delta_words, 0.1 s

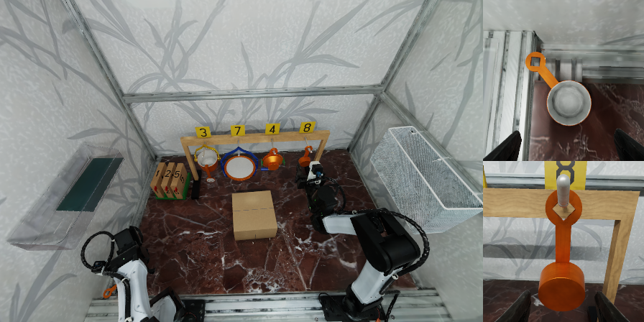R 253 661 531, -5 -12 99, 100 -2 5, 59. L -425 793 155, -52 85 -5, -8 1 100, 90. Camera 869, -2 76 65, 100 3 0

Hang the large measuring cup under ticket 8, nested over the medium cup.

R left 1 near 16 tipaway 0 open 1 L down 2 away 4 tipaway 1 cw 1 open 1
